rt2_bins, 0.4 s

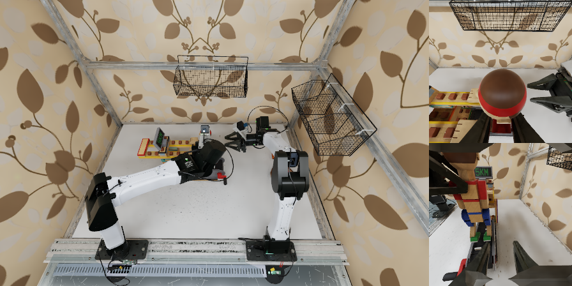R 429 -132 208, 9 98 -20, 100 -9 0, 40. L 364 -36 283, 94 1 -35, 1 -100 -1, 31. Camera -112 -76 867, 63 1 -78, 1 -100 0

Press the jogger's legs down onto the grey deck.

0 128 128 128 128 128 128 145 128 128 126 128 128 128 238
